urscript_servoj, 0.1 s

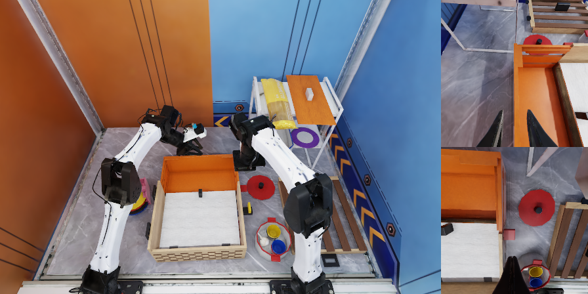R joints 26 112 111 -83 3 22, 355 -144 191, 13 -1 -99, 7 -100 2, 0. L joints -16 145 139 -66 48 64, 489 36 144, 1 -76 -65, -100 -3 2, 29. Camera -140 -52 891, 65 0 -76, -1 -100 -1
servoj([0.4518, 1.9539, 1.9376, -1.4451, 0.0559, 0.3753]) # right
rq_move(255) # right
servoj([-0.2861, 2.5225, 2.4279, -1.1518, 0.8324, 1.1113]) # left
rq_move(180) # left

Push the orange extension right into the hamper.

servoj([0.4654, 1.9275, 1.7866, -1.2941, 0.0464, 0.4197]) # right
servoj([-0.2886, 2.4965, 2.3276, -1.0290, 0.8271, 1.1092]) # left
rq_move(182) # left
